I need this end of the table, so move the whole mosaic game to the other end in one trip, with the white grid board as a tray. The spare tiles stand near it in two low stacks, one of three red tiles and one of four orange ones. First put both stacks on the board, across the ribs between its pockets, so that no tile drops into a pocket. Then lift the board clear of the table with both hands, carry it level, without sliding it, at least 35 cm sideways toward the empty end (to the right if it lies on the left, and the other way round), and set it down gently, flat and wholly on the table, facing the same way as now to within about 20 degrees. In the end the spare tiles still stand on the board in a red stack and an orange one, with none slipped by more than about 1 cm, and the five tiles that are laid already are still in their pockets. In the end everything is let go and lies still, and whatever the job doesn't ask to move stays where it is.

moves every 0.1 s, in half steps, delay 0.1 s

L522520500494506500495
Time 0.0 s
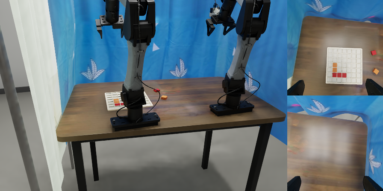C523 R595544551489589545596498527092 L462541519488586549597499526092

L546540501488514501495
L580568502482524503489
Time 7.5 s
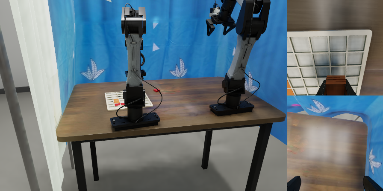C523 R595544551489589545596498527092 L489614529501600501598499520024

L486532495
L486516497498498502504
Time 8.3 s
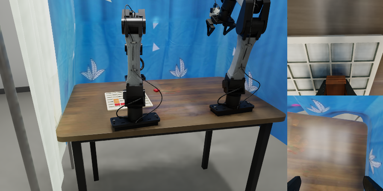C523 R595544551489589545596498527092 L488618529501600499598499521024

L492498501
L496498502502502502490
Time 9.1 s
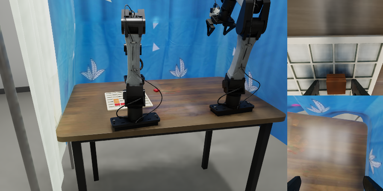C523 R595544551489589545596498527092 L487618529501600499598499521049

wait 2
L500496502
L500494500
L503448514506500500500
L506402529512500501500
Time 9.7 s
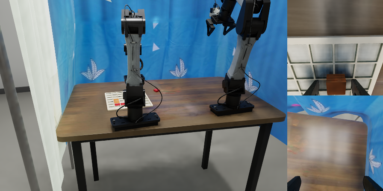C523 R595544551489589545596498527092 L487617528501600498598499521049

L544400555516488501500
L585420576516476501500
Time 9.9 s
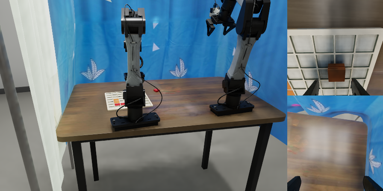C523 R595544551489589545596498527092 L488609531501600500598499521049

L620466565504464498500
L628502555494454498500
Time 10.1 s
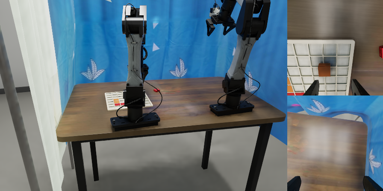C523 R595544551489589545596498527092 L500604538501600504596498527049

L615520544488450499500
L605520540488450501500
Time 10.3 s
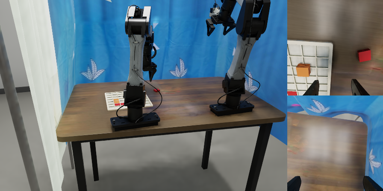C523 R595544551489589545596498527092 L507605541501600500594499534049

L576528534494462502500
L554544528498472500500
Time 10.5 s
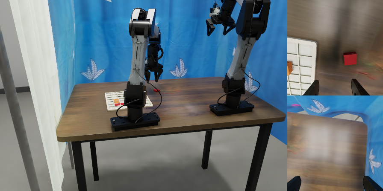C523 R595544551489589545596498527092 L514607544500600498590501543049

L529546514500482500500
L518540507500488500500
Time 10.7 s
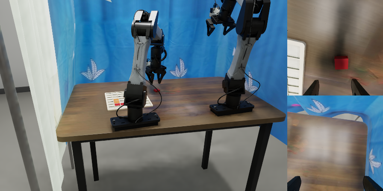C523 R595544551489589545596498527092 L516611546500600499588500548049

L514526499498494502500
L509522489494496502500
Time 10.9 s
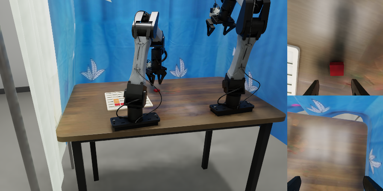C523 R595544551489589545596498527092 L517612547501600501587499550049

L509520489492498503500
L509518489494500502500
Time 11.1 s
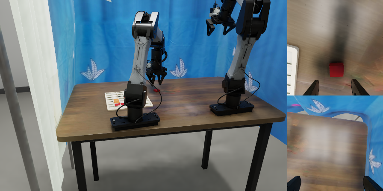C523 R595544551489589545596498527092 L517612547501600501587499550049

L509518489494500502500
L509516489494500502500
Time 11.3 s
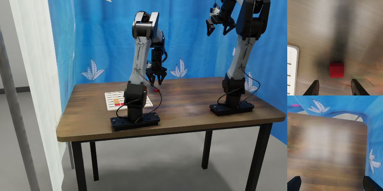C523 R595544551489589545596498527092 L517612547501600501587499550049

L507514490
L503510492
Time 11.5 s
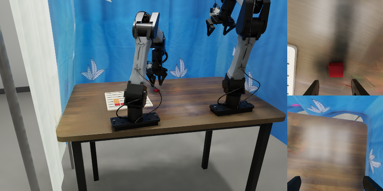C523 R595544551489589545596498527092 L518614546500600499587500550049

L500504496
hold
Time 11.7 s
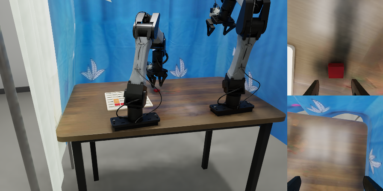C523 R595544551489589545596498527092 L518614546500600499587501550049

hold
L500506500
L500512502
L500522500
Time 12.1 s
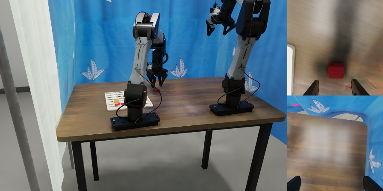C523 R595544551489589545596498527092 L518615546500600498587501550049

L500530500
L500528502
